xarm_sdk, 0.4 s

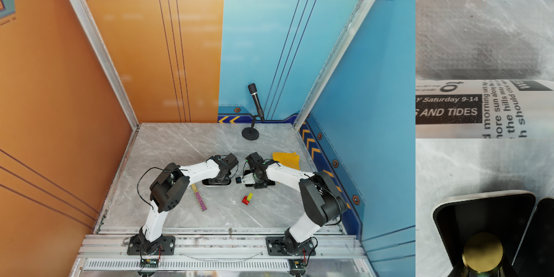R 300 -212 23, 27 -15 -95, 96 7 27, 27. L 303 3 30, 27 -1 -96, 2 -100 2, 38. Camera -133 54 880, 65 1 -76, 0 -100 0
right.set_servo_cartesian([300.0, -211.5, 22.7, 164.4, 9.6, 91.6])
right.set_gripper_position(251)
left.set_servo_cartesian([303.0, 2.5, 30.0, 179.0, -15.5, 1.2])
left.set_gripper_position(344)

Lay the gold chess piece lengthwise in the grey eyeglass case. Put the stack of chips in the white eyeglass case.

right.set_servo_cartesian([300.1, -211.6, 22.8, 164.4, 9.7, 91.6])
right.set_gripper_position(188)
left.set_servo_cartesian([299.4, 9.6, 20.0, 179.9, -14.1, 0.6])
left.set_gripper_position(280)
